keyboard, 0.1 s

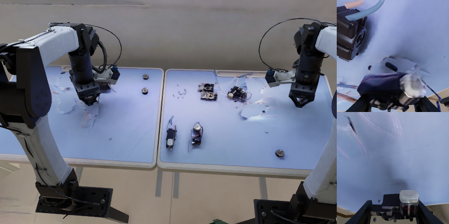R 407 677 412, 22 96 -17, 44 5 89, 61. L -303 670 429, -18 97 -17, 50 -6 -87, 57. Camera 727, -4 88 48, 100 4 0

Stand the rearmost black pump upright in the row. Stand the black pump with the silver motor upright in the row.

R> x7 L> x6
